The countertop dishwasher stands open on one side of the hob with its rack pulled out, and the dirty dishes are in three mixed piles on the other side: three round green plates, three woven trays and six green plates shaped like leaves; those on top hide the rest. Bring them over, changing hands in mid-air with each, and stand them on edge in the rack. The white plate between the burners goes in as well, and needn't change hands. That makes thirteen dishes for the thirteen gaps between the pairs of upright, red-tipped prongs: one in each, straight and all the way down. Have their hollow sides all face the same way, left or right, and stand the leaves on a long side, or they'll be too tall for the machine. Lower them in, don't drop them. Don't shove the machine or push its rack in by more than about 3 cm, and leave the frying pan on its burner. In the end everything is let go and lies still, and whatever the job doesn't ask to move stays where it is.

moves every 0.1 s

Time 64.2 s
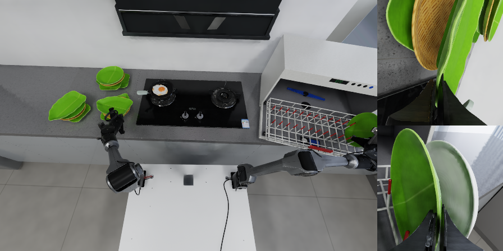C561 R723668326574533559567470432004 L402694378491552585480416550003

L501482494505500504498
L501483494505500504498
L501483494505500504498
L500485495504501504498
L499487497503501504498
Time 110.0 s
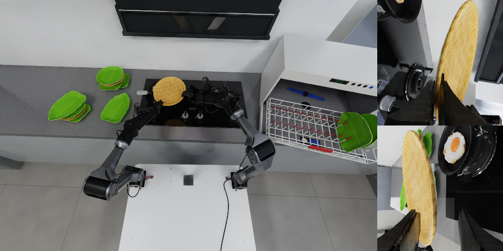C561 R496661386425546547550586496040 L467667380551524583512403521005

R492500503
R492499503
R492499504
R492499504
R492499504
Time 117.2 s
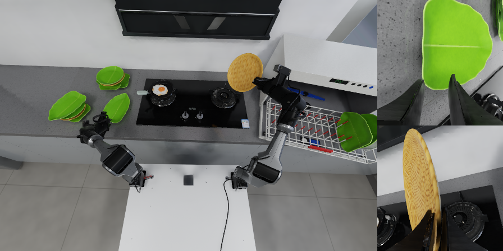C561 R581630385480537590591542503007 L384701369497570571522431569026

R537480490508509491494 L478526500496496501500
R537480490508509490494 L488516500498497500500
R538480490508510490494 L496510499
R538480490507510489494 L499507498
R539481489506511489494 L499507498
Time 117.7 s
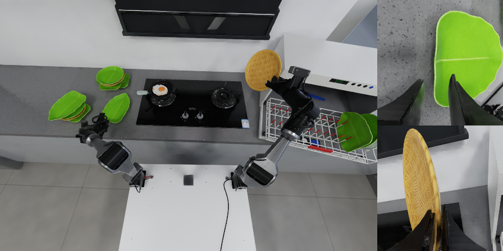C561 R595621377499530595597524494007 L380705370495571570522433571026

R540481489506511489494 L499507498
R541483489505511489494 L499507498
R543484489505511489494 L500507498
R544485489504511489494 L500507498
R545486489503512489494 L500506498
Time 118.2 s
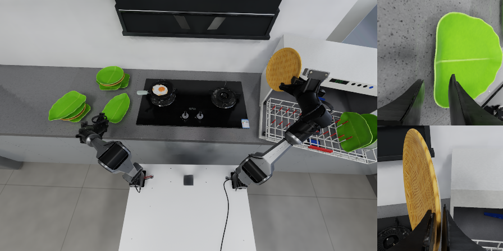C561 R610613368519524595598505479007 L380705370494571570521432571026

R547489489502512490494 L501507498
R550492490501512491494 L501507498
R553496491500511492494 L501507498
R556499492500511494494 L501507498
R556501491500510495494 L501507498
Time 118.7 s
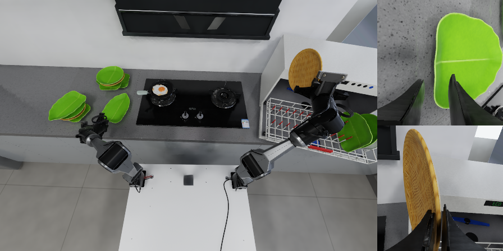C561 R625608360538520590593487464007 L379705370494571570521432571026

R557503491500510496494 L501506498
R557504490500510496494 L501505498
R557505490500509497494 L501503499
R558506489500509498494 L501502499
R558507488500509498494
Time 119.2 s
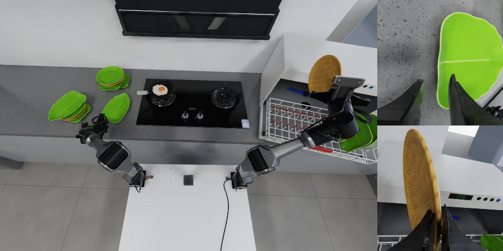C561 R642610354549521584586477455007 L379706370494572570520433571026

R557510488500509499494
R556511487501508499494
R555512487501508500494
R555513486501507500494
R553514486502507501494
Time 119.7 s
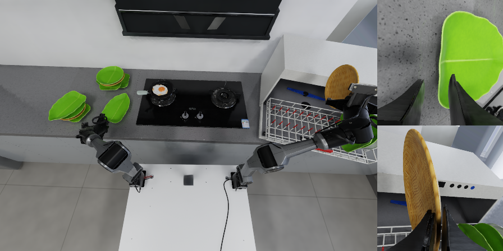C561 R659615347557524578581472449007 L380707369495572569520433571026

R551515486502507501494
R550517486502506502494
R548517486502506502494
R547518485502506502494
R545519486502505502494
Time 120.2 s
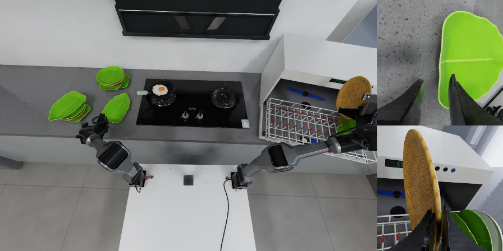C561 R676624341562528573578471445007 L380707369495572569520433571026

R543520486502505502494
R542521486502504502494
R539520487502504502494
R535518489503503502494
R527512492504503501494
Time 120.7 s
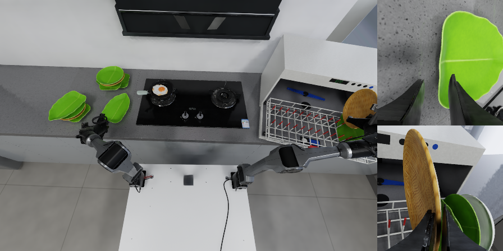C561 R690635335564533569577472442007 L380707369495572569520433571026

R523508494504502501494
R519504496504502500494
R517503497504502500494
R514502497504501500494
R512500497504501500494
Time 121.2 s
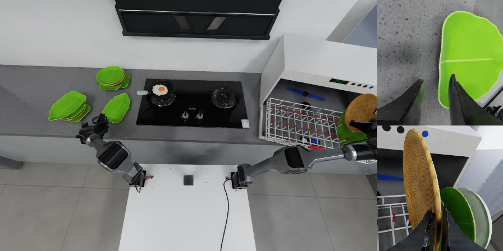C561 R697640333564535568577473442007 L380707369495572569520433571026

R510498497504501500494
R507496498505501500494
R504498499504501501494
R503499499504501501494
R502500499504501501494
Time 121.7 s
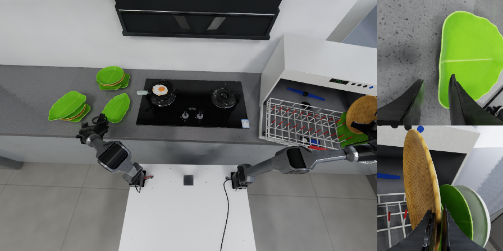C561 R699642333564535568576474441007 L380707369495572569520433571026

R502500499504501501494
R502499499504501501494
R501497499504501501494
R501496499504501501494
R501496499504501501494
R501496499504502501494
R501495499504501501494
R501495499504501501494
